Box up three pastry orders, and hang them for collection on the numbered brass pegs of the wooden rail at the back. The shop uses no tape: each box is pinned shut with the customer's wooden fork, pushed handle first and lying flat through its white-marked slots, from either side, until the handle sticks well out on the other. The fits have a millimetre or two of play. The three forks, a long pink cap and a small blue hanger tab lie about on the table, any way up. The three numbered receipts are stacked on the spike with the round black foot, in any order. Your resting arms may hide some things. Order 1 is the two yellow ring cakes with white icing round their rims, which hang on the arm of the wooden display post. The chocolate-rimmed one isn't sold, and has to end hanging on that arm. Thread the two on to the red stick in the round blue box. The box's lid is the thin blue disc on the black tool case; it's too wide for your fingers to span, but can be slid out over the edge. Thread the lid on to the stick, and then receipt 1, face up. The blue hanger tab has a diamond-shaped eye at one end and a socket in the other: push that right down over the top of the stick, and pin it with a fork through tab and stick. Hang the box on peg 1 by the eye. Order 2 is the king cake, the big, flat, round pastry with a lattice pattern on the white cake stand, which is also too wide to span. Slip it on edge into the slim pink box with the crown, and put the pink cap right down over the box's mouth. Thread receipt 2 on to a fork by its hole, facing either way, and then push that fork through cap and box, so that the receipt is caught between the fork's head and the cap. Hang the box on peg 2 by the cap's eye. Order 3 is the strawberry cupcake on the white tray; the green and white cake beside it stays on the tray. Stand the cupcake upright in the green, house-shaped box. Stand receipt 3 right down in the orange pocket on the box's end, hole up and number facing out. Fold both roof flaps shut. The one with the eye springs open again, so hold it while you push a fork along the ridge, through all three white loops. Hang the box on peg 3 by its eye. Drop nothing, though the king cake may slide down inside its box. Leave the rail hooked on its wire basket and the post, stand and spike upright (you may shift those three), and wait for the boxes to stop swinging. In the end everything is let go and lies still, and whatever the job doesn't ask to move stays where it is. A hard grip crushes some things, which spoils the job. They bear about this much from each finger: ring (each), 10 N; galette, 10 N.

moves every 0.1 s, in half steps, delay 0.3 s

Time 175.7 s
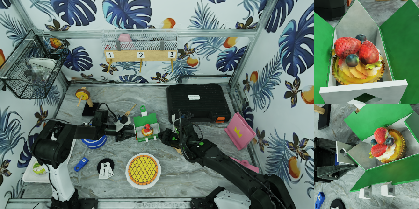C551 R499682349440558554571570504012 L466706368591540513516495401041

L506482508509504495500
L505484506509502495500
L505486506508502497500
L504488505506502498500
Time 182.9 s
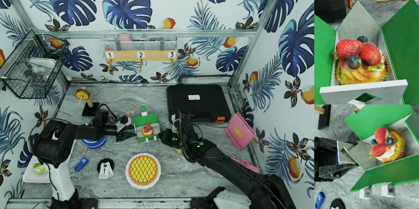C551 R499682349440558554571570504012 L467706368591539514516498401041

L500476503507500499500
L500476503507500499500
L500476503507500499500
L501476504507500499500
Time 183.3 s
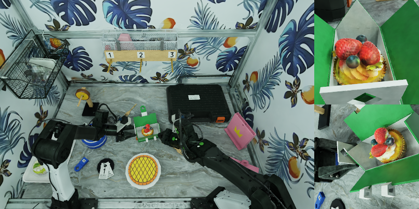C551 R499682349440558554571570504012 L467706368591540514516498401041

L502478506509500498500
L503480508510500497500
L506474511513502494500
L506468513517502492500
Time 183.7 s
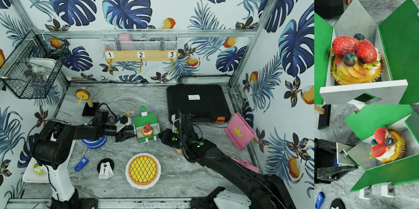C551 R499682349440558554571570504012 L466707367590542513517494402041

L507468515517502492500
L507472512515502493500
L505482506509502495500
L504490502
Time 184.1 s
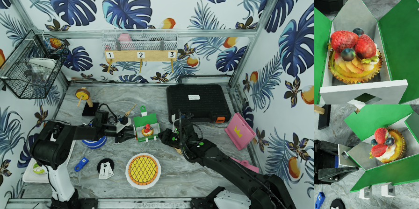C551 R499682349440558554571570504012 L466706367590542514518496402041

L502496499
L502498496
L500498497
hold
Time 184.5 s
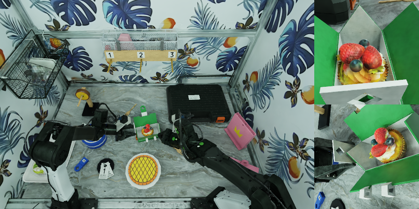C551 R499682349440558554571570504012 L467704369590540516517500402041

hold
hold
hold
L500502500
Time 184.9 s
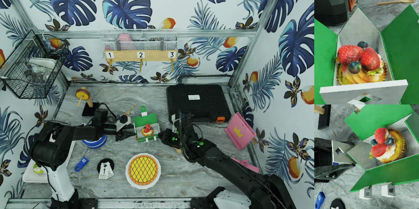C551 R499682349440558554571570504012 L467704368591539515517500401041

L500504503
L500508503
L500512503
L500516503
L498518501
L498518501
L500518500
L499520498
L499520498
L499520498
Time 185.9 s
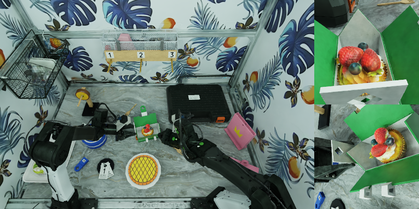C551 R499682349440558554571570504012 L467703369591539516517501401041

L498520497
L498514497
L499508498
hold
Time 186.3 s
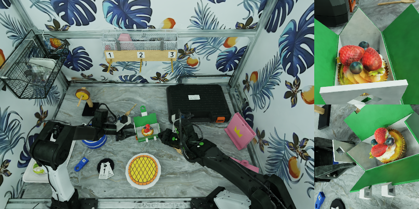C551 R499682349440558554571570504012 L467705369591539515517501401041

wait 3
L500502503
L498506501
L500508500
L500510500
L500512500
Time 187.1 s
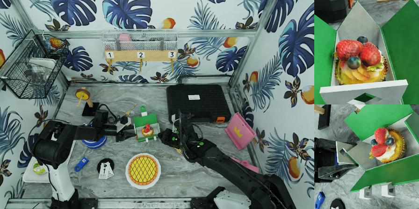C551 R499682349440558554571570504012 L467706368591539515517500401041

L499514498
L498516497
L498516497
L498516497
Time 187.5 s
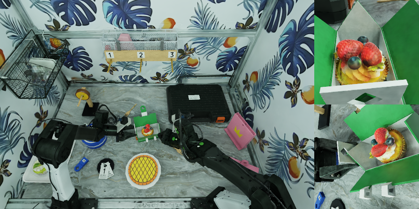C551 R499682349440558554571570504012 L467706369591538515516501401041

L496516495494498502500
L496516495494498502500
L496516495492498503500
L496514495492498503500
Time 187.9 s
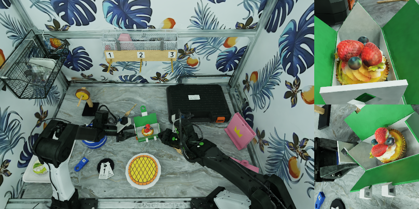C551 R499682349440558554571570504012 L467706369591538515516502401041

L496514495492498503500
L496514495492498503500
L496514495492498503500
L496514495492498503500
L496514495492498503500
L498512497495498504500
L498512497495498504500
L498512497495498504500
L498512497
L498512497
L498510497
L499510496
L498510497
L498510497
L499510496
L498508494494500502500
L497506492492500503500
L497498492492500503500
L497492492492500503500
L497486492492500503500
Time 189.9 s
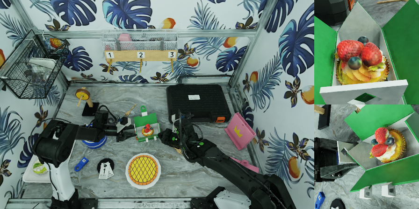C551 R499682349439558554571570504012 L467707369591537515516503401041

L497480492494498502500
L498476494
L499472496500498500500
L499474498
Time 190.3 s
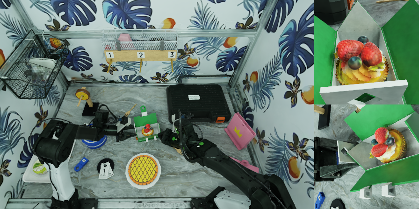C551 R499682349439558554571570504012 L467706369591539514515500401041

L500474500
L500474500
L500474500
L500474500
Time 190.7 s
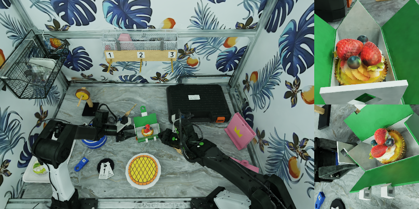C551 R499682349439558554571570504012 L467706368591540514516499401041

L498474501
L500476503506500498500
L503476508508500497500
L505478509510502497500
L506476511512502496500
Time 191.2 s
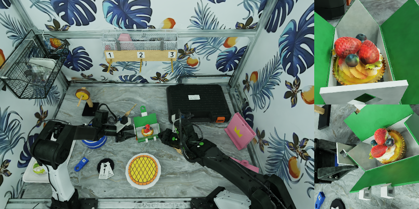C551 R499682349440558554571570504012 L466706367590541514517496402041

L506476511513502494500
L506476511513502494500
L506476511512502496500
L505480509510504497500
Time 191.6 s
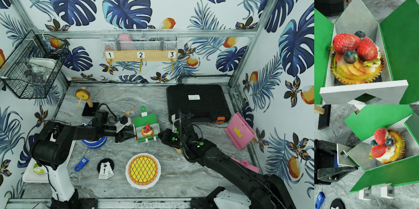C551 R499682349440558554571570504012 L466706367590542514518494402041

L505486506508502497500
L504490505506502498500
L504492505506502498500
L502494503
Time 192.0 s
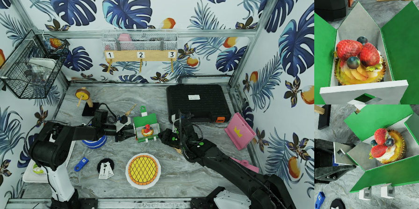C551 R499682349440558554571570504012 L466705368590541515518497402041

L503496500
L503496500
L503496500
hold
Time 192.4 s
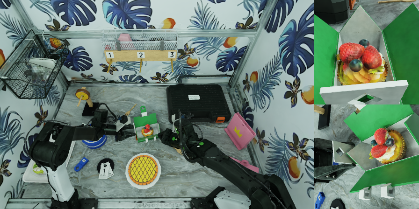C551 R499682349439558554571570504012 L466704368590540516518499402041

hold
hold
hold
hold
L499504498
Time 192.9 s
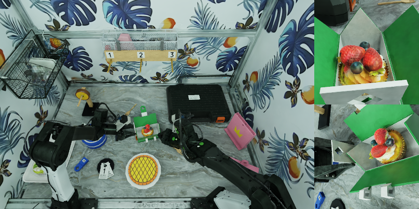C551 R499682349439558554571570504012 L467703368591539515517500401041

L499506498
L499512498500500503500
L499516498501500504500
L498518497
L498518497
L496518498
L496518498
L496518498
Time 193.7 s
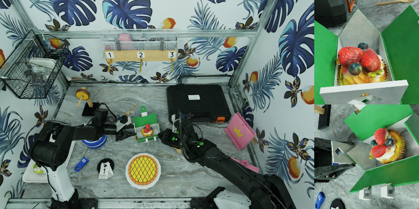C551 R499682349439558554571570504012 L467703368591539515516502401041

L496518498
L496518498
L496518498495498504500
L496518498
L498518497
L498516497
L498512497
L499506496
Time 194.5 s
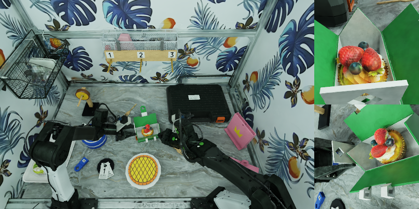C551 R499682349439558554571570504012 L467704369590540516516502401041

L499504496
L500502497
hold
hold
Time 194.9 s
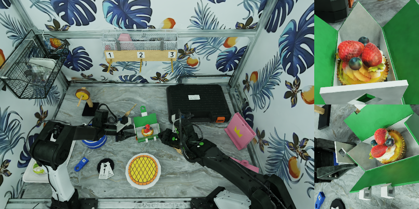C551 R499682349439558554571570504012 L467706368590541516516502401041

hold
L500500500
L501502502
L501504502
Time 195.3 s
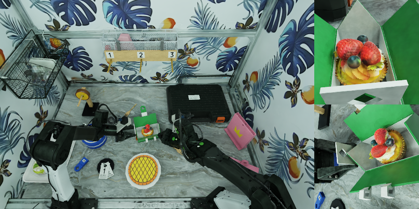C551 R499682349439558554571570504012 L466706368590541515516501401041

L501508502
L501510502
L501512502
L500514500
L499518498
L499518498
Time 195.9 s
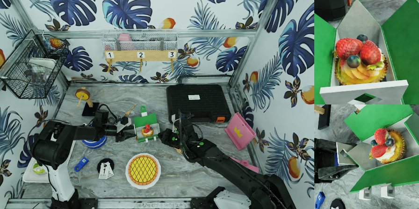C551 R499682349439558554571570504012 L467706368590541515516501401041

L498516497
L498516497
L496516495
L496516495
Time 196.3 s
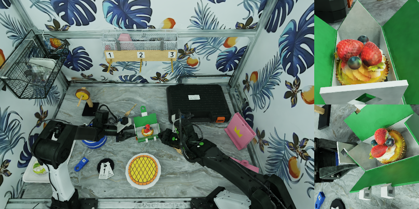C551 R499682349439558554571570504012 L467706369590540515516503401041

L496516495
L496514495
L496514495494498502500
L496514495494498502500
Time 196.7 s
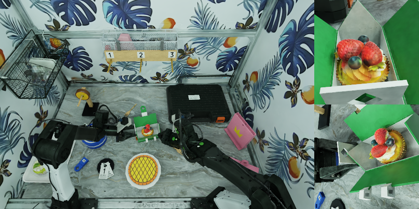C551 R499682349439558554571570504012 L467706369590540516516503401041

L496514495494498502500
L496514495494498502500
L496512495494500502500
L496512495494498502500
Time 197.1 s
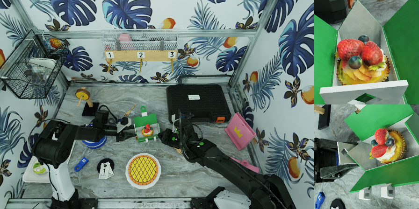C551 R499682349439558554571570504012 L467707369591539516516504401041

L498512497494498502500
L498512497494498502500
L498510497494498502500
L498510497494500502500
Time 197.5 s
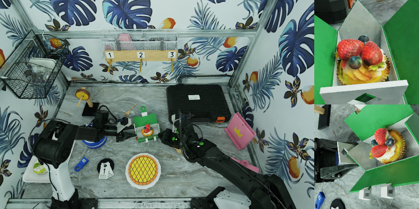C551 R499682349439558554571570504012 L467707369591539516516504401041

L498510497494500502500
L498510497494500502500
L498510497494498502500
L498510497494498502500
L498510497494498502500
L498510497494500502500
L498512497
L499514498496500501500
L499520498
L499526498
L499526498495498504500
L498530497492496506500
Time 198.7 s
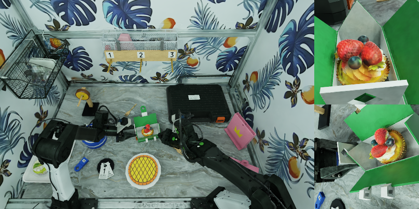C551 R499682349439558554571570504012 L467707369591538515515505401041

L496536495491496507500
L495536494489496509515
L495534494489494509515
L496526495491496507510
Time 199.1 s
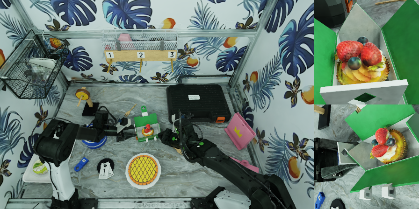C551 R499682349439558554571570504012 L467707369592536515513506401041

L505478509509500498500
L510454523518502494500
L513450523519504492500
L513452523518504491500
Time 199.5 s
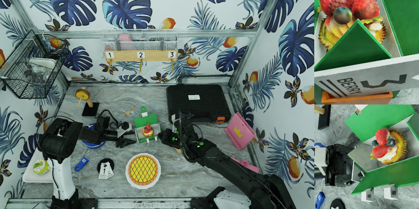C551 R499682349439558554571570504012 L465718365588545513518493402055

L510452523518502491500
L509458518517502492500
L506468511511502494500
L505482503505502496500
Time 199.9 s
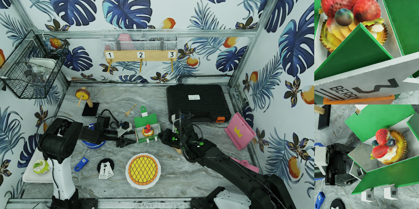C551 R499682349439558554571570504012 L466716367589544514517496402055

L503496498
L501502494
L499502496
L499504496
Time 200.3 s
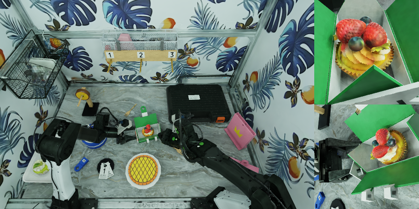C551 R499682349439558554571570504012 L467712369590541516517502401055

L499504496
L498504497
L498504497
L499504498
L499504498
L498504497
R501494507515494493495 L494502492497502500500
R503488513530490486495 L489498489496502501500
R504490515542486479495 L480488488
R507496512547484476495 L476478489
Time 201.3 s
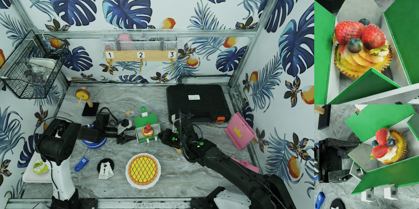C551 R499682349439558554572570505009 L467712368590541515516501401055

R507500509550482473500 L469474494
R506498511551482475500 L469478496
R504498512554480475500 L474486500501500502500
R503500513554480475500 L481488505
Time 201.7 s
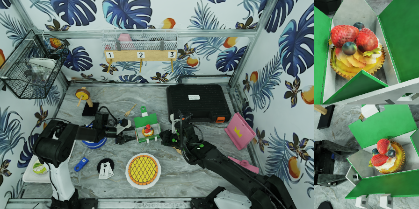C551 R500682351441554560577559523000 L465708367590541514515500401055

R500502513557482475504 L487490506
R501502514558482477500 L491492507
R501508514561482477500 L493490511
R500512516561482477500 L493490511
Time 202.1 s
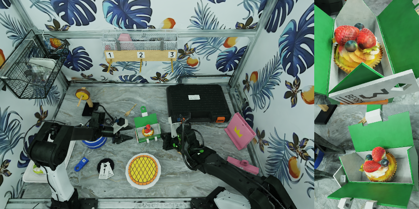C551 R501685351441547566580542542000 L462707366590542514515499401055

R503524513555484479500 L494490512506498498500
R504524512549488482500 L494490512506498498500
R504510512540490486500 L496490511506498498500
R504502512534494491500 L497492510
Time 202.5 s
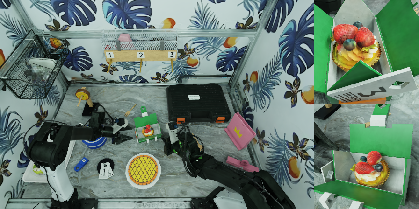C551 R502692352439539569579520558000 L462707366590542513515499401055

R506498511526496495500 L499494506
R508508507521496494500 L501496504
R509508505515498496500
R508506504509500498500
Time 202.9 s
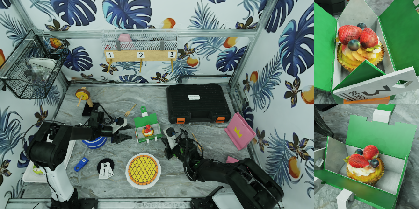C551 R502696352439533571577505564000 L461706367590541515516500401055

R506506501504500499500
R506512498500500497500
R508522497498500497500
R509528495495500497500
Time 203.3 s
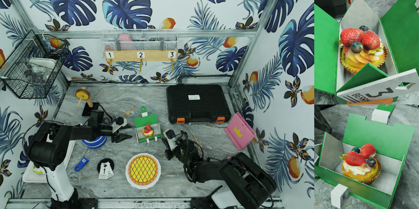C551 R503697353439531573577500564000 L462705367590541515516502401055

R509522498495500497500
R507514499
R506508498
R503508498
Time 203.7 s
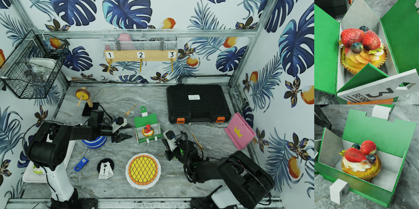C551 R503700352439533572577500564000 L462705367590540515516502401055

R504508499
R504508499
R503508498
R502506496
R500504497
hold
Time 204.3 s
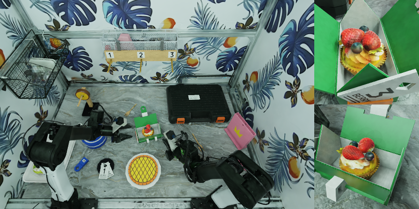C551 R504700352440534572577500564000 L462705367590540515516502401055

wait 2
R491490512505502503500
R485484522509502505500
R479494532507502505500
R475498540505502503500
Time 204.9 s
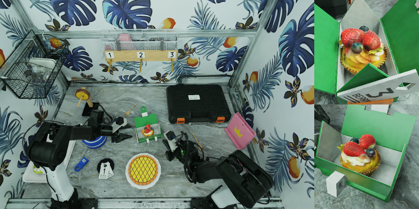C551 R504701352439534572576500565000 L462705367590540515516502401055

R475500540501502502500
R479504535499500498500
R480492533
R483484534
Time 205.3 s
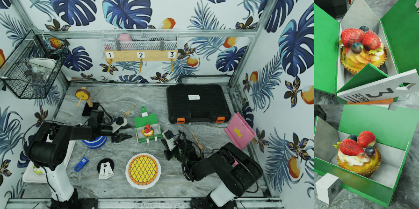C551 R501705356440536571576500565000 L462705367590540515516502401055

R486482537500500500500
R487482538
R489486537500500500500
R489492534
